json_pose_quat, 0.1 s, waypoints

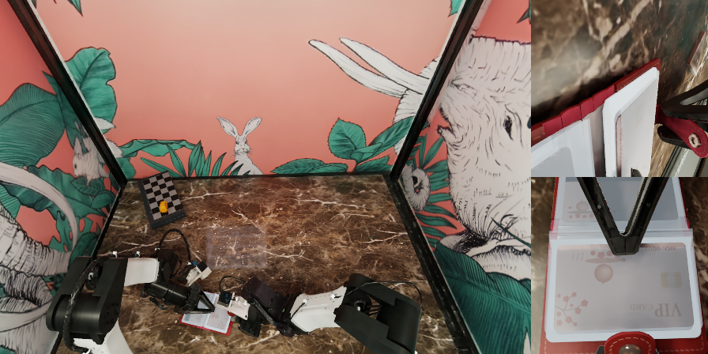R 184 77 20, 18 67 -72, 96 -26 0, 21. L 204 154 23, -19 -78 -59, -13 -58 81, 9. Camera -91 -18 893, 69 0 -73, -2 -100 -2
{"right": {"position": [0.184, 0.077, 0.020], "rotation": [0.226, -0.737, -0.562, -0.298], "gripper": 0.021}, "left": {"position": [0.204, 0.154, 0.023], "rotation": [0.448, 0.887, -0.099, -0.057], "gripper": 0.009}}

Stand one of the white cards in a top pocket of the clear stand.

{"right": {"rotation": [0.223, -0.740, -0.559, -0.301], "gripper": 0.011}, "left": {"rotation": [0.446, 0.888, -0.098, -0.055], "gripper": 0.000}}
